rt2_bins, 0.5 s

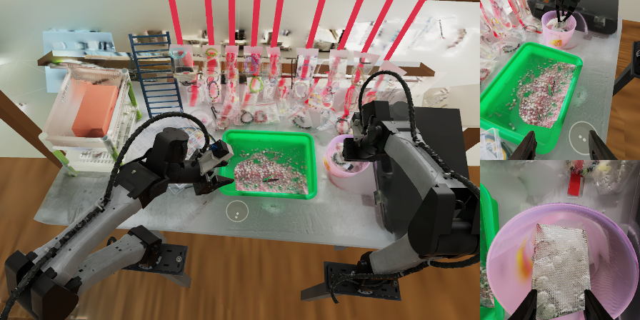R 354 -273 108, 30 2 -95, 9 -100 1, 43. L 200 105 209, 33 -78 -53, -92 -40 2, 51. Camera -125 49 871, 48 3 -87, 10 -99 2

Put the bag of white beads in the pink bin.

0 128 128 128 128 128 128 152 128 128 128 128 128 128 113
